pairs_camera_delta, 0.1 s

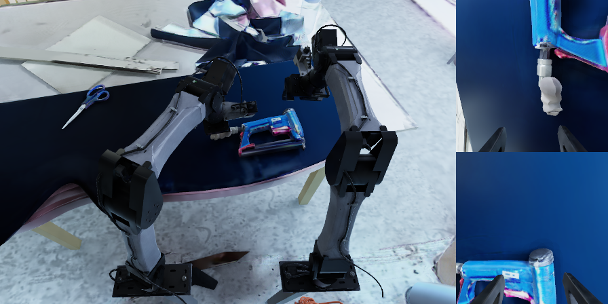R 206 -174 857, -22 14 97, 97 -3 23, 63. L -28 -94 816, 10 10 99, 16 98 -11, 54. Camera 831, 0 -54 -84

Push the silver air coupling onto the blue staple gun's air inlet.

done
